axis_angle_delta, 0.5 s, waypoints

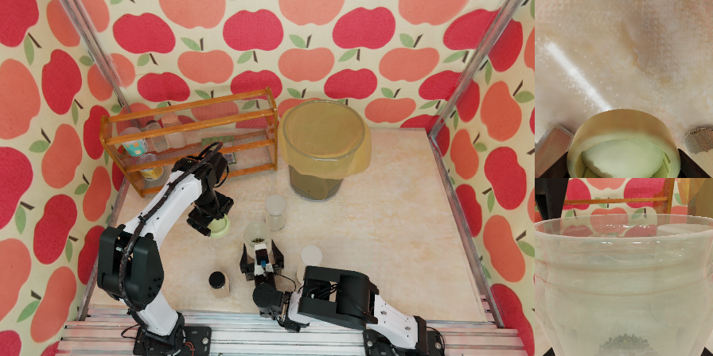R 247 82 63, 98 20 -2, 20 -98 -1, 78. L 293 207 123, -3 -5 -100, 83 -56 0, 78. Camera -97 33 919, 57 3 -82, 2 -100 -2

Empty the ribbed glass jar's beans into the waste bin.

right position: 0.1 0.4 5.8; rotation: 0.99 -0.12 0.10 6.3; gripper: 6.1
left position: 1.4 3.6 -6.2; rotation: 0.60 -0.57 -0.56 4.0; gripper: 6.1
